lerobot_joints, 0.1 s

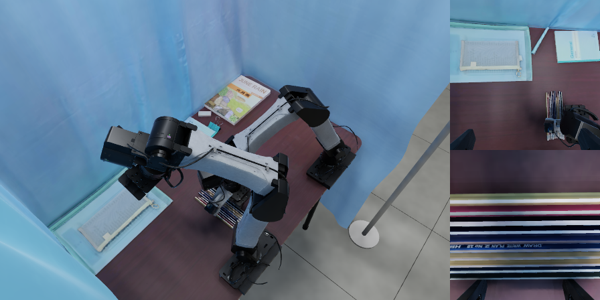R joints 64 120 83 -54 0 -26, 167 113 13, -1 -2 -100, 100 -1 -1, 74. L joints 35 80 106 -93 23 28, 250 322 336, 51 -12 -85, 0 -99 14, 94. Camera -185 528 1005, 41 -44 -80, -75 -66 -1
{"right_j1.pos": 64.3, "right_j2.pos": 120.1, "right_j3.pos": 82.9, "right_j4.pos": -53.7, "right_j5.pos": 0.0, "right_j6.pos": -25.8, "right_grip.pos": 78, "left_j1.pos": 34.8, "left_j2.pos": 80.4, "left_j3.pos": 105.7, "left_j4.pos": -93.4, "left_j5.pos": 23.0, "left_j6.pos": 28.0, "left_grip.pos": 100}

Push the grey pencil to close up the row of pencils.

{"right_j1.pos": 63.8, "right_j2.pos": 117.0, "right_j3.pos": 82.7, "right_j4.pos": -55.9, "right_j5.pos": -0.2, "right_j6.pos": -26.1, "right_grip.pos": 79, "left_j1.pos": 34.8, "left_j2.pos": 80.4, "left_j3.pos": 105.7, "left_j4.pos": -93.4, "left_j5.pos": 23.0, "left_j6.pos": 28.0, "left_grip.pos": 100}
